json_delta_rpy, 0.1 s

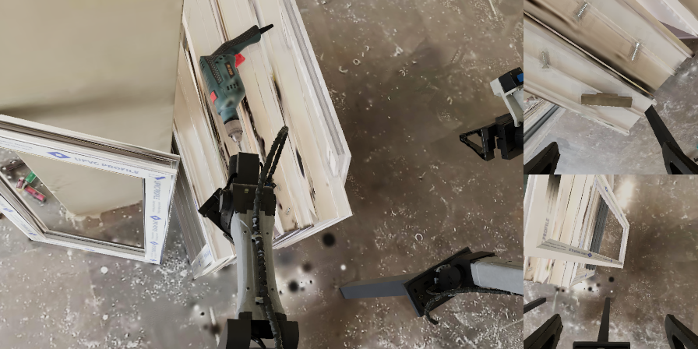R 274 -350 924, 47 1 -88, 0 -100 -1, 93. L 330 128 676, 0 -1 -100, -92 -38 0, 93. Camera 242 326 1622, 16 -31 -94, -44 -87 22

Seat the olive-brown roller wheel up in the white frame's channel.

{"left": {"position": {"x": 1.3, "y": -0.8, "z": -2.4}, "rotation": {"roll": 0.1, "pitch": 0.1, "yaw": -0.4}}}
